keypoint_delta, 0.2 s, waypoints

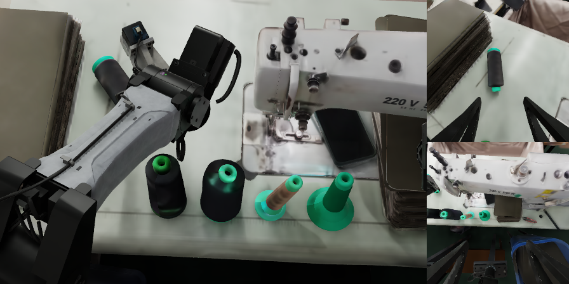R 272 531 273, 1 86 50, 100 -1 0, 95. L -98 743 485, -37 73 58, 86 3 51, 71. Camera 849, 0 88 48, 100 0 0

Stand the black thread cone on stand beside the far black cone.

R500500500 L496514506497502500494504487
